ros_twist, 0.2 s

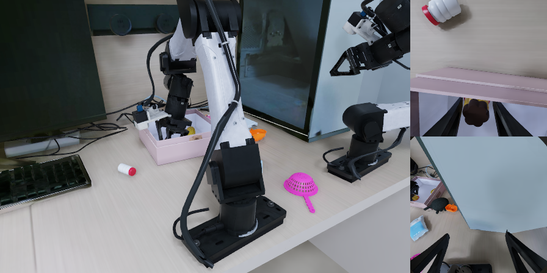R 111 -253 230, 83 -2 -55, 0 -100 3, 92. L 355 157 24, 0 31 -95, 100 -6 -2, 47. Camera -304 495 377, 75 -53 -41, -58 -82 0

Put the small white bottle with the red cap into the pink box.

right_twist: {linear: {x: 0.000, y: 0.000, z: 0.000}, angular: {x: 0.00, y: 0.00, z: 0.00}}
right_gripper: {position: 0.092}
left_twist: {linear: {x: 0.000, y: 0.002, z: -0.002}, angular: {x: 0.00, y: 0.00, z: 0.00}}
left_gripper: {position: 0.047}
